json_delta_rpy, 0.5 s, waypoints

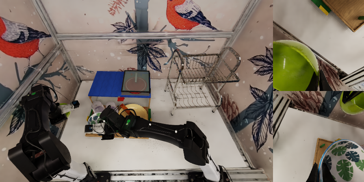R 207 270 164, 11 77 -63, 95 10 28, 7. L 275 477 180, 16 12 -98, -79 -57 -20, 4. Camera -48 61 797, 64 0 -77, -1 -100 -1

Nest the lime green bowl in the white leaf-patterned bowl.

{"right": {"position": {"x": 15.7, "y": 18.2, "z": -21.0}, "rotation": {"roll": -3.8, "pitch": 0.1, "yaw": 1.6}, "grip": 0.00}, "left": {"position": {"x": 0.0, "y": -0.2, "z": -0.1}, "rotation": {"roll": -0.1, "pitch": 0.0, "yaw": 0.0}, "grip": 0.00}}
